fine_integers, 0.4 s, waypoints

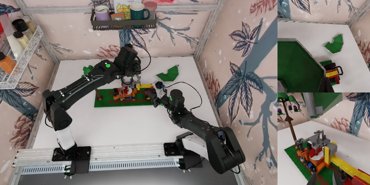R 282 -130 189, 71 69 -16, 70 -72 -1, 25. L 367 -65 304, 69 -41 -59, -25 -91 33, 2. Camera -193 -48 893, 55 -3 -83, -4 -100 0
28177,-13042,18920,-19296,-7698,-16277,2491,36699,-6539,30363,24825,-1254,11110,211

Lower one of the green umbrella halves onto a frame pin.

28054,-12809,19194,-19112,-7725,-16158,2520,42769,-2377,28172,26909,-1084,13489,0
